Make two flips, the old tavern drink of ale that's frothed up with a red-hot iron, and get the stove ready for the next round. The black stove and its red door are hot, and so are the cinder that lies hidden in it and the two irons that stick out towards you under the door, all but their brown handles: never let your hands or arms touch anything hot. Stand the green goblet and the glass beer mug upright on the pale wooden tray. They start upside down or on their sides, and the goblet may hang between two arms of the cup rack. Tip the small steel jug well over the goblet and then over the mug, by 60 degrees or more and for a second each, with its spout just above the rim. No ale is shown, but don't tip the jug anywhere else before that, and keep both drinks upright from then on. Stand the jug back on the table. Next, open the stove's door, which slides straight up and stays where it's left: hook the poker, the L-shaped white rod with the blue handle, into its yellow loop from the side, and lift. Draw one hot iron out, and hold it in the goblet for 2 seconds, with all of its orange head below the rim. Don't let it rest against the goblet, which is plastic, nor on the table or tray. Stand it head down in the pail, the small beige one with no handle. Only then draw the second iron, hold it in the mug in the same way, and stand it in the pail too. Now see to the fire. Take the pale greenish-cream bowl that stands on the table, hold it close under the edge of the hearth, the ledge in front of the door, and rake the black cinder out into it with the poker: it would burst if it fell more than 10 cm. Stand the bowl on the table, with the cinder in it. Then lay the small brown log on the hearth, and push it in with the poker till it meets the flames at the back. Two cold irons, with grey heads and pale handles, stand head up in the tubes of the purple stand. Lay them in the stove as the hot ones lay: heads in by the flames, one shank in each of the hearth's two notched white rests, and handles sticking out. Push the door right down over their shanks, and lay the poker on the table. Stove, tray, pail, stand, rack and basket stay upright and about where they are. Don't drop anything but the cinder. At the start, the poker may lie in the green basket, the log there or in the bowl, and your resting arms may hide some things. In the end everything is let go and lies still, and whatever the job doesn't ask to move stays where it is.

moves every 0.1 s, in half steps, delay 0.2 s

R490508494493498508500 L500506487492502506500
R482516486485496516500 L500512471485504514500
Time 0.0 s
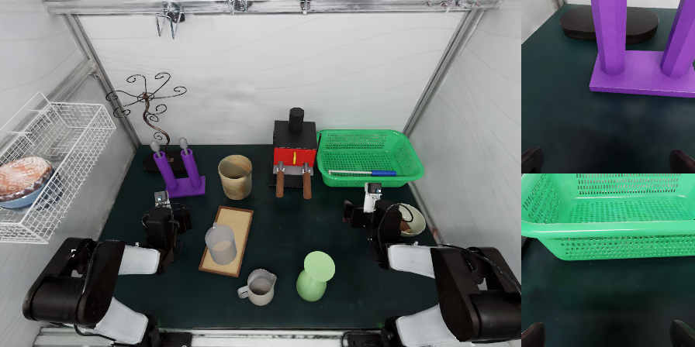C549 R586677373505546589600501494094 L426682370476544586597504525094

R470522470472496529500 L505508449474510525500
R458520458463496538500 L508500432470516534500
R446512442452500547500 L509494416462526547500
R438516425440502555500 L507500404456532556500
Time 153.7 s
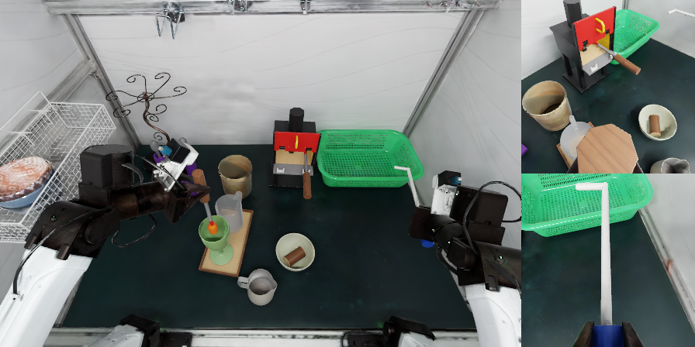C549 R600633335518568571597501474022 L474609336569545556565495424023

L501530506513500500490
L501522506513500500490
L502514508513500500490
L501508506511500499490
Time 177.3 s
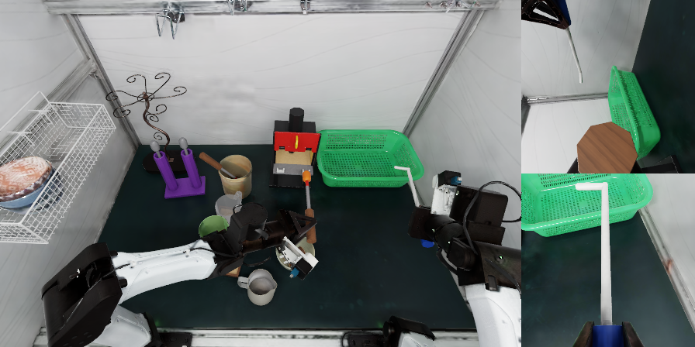C549 R600633335518568571597501474022 L534643331591522534484597482023

L421488511409474490490
L421474520414472488490
L419466525421472487490
L416458533429472485490
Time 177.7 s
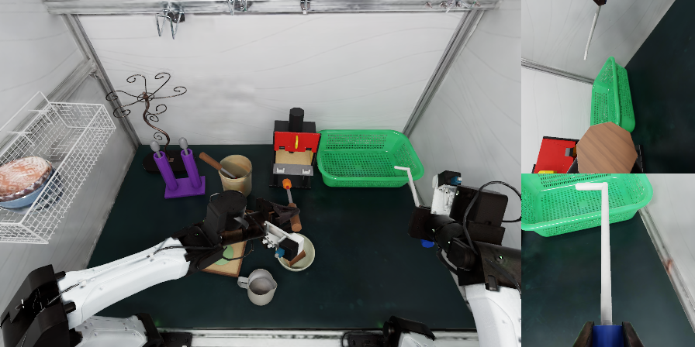C549 R600633335518568571597501474022 L522632333589525538499585447023

L412456539433472485490
L412460544436470486490
L412462548436470486490
L412472548432470483490
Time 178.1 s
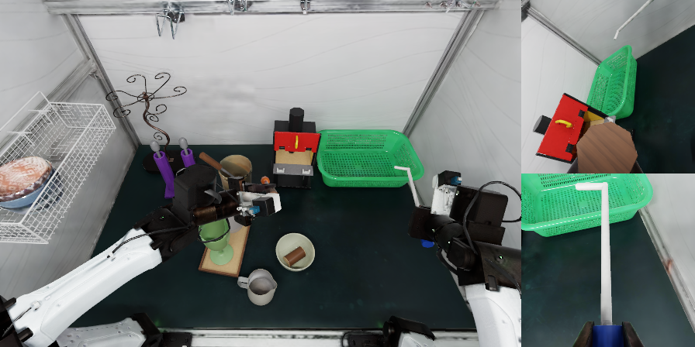C549 R600633335518568571597501474022 L508615341585524547521567429023

L410478549430468483490
L417502548423468481490
L423520552415468480490
L438554552415470479490
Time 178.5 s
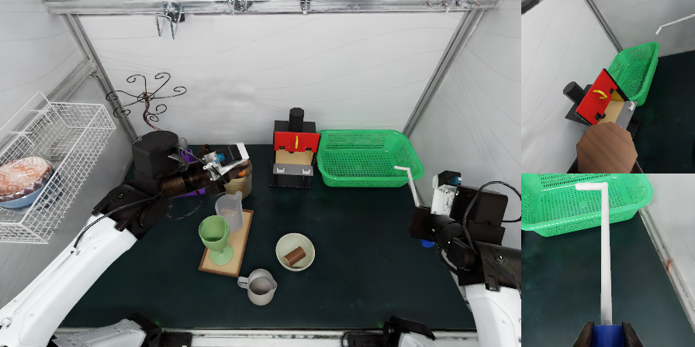C549 R600633335518568571597501474022 L492599351578524558544545422023

L449572551417472480490
L465588543430480483490
L475584541442484485490
L486576527459490493490
